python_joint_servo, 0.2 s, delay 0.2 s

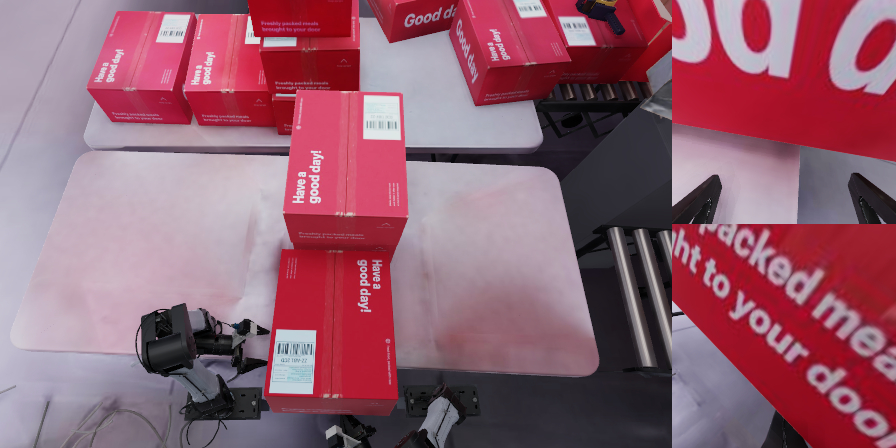R joints 128 127 59 -69 72 110, -19 -25 54, 89 41 -21, 46 -76 47, 0. L joints 17 108 30 -54 64 116, 148 198 47, -2 -94 -33, -94 -9 32, 94. Camera -17 0 1248, 42 -1 -91, -1 -100 1
right.servo_j([2.232, 2.215, 1.036, -1.211, 1.259, 1.915])
right.gripper.move(0.000)
left.servo_j([0.300, 1.877, 0.517, -0.948, 1.110, 2.017])
left.gripper.move(0.094)

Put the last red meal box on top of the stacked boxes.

right.servo_j([2.187, 2.078, 1.023, -1.406, 1.392, 1.884])
left.servo_j([0.305, 1.866, 0.494, -1.017, 1.132, 2.028])
left.gripper.move(0.095)
